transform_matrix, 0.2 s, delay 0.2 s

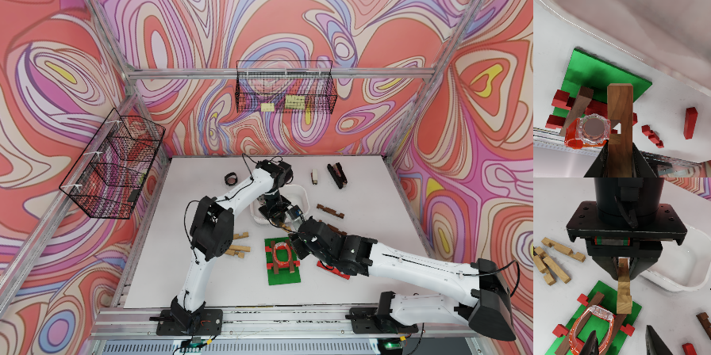R 224 -29 191, 65 41 -64, 57 -82 6, 35. L 295 15 119, -25 -21 -94, 57 -82 4, 15. Camera -121 64 885, 64 0 -77, -1 -100 0
right matrix: 0.502 0.574 0.647 0.224 0.408 -0.817 0.407 -0.029 0.763 0.060 -0.644 0.191; gripper: 0.035
left matrix: 0.785 0.569 -0.247 0.295 0.528 -0.822 -0.215 0.015 -0.325 0.038 -0.945 0.119; gripper: 0.015

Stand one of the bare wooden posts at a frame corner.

right matrix: 0.503 0.558 0.660 0.227 0.415 -0.826 0.382 -0.031 0.758 0.082 -0.647 0.186; gripper: 0.034
left matrix: 0.793 0.559 -0.242 0.291 0.502 -0.825 -0.260 0.007 -0.345 0.085 -0.935 0.132; gripper: 0.000
